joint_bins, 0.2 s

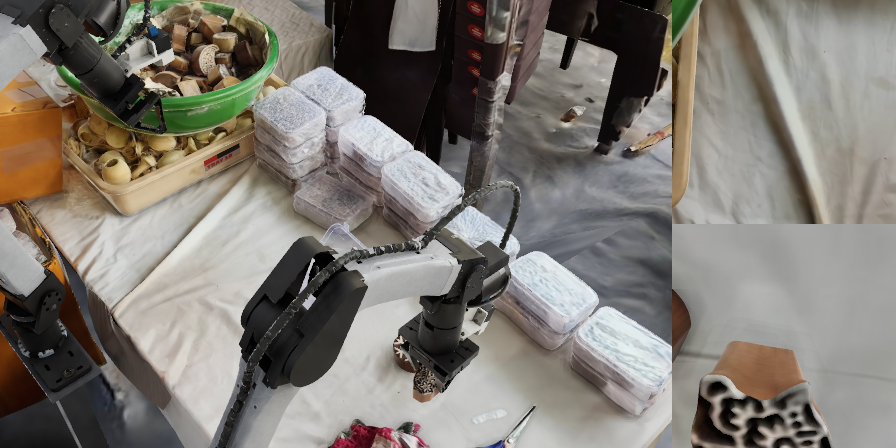R joints -5 119 94 -67 1 -4, 386 -267 60, -3 -1 -100, -1 -100 1, 42. L joints 14 78 98 -83 6 11, 281 281 302, 46 0 -89, 2 -100 1, 93. Camera -118 -596 917, 50 53 -68, 73 -68 0

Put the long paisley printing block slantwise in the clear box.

138 124 131 122 128 109 0 128 128 128 128 128 128 255
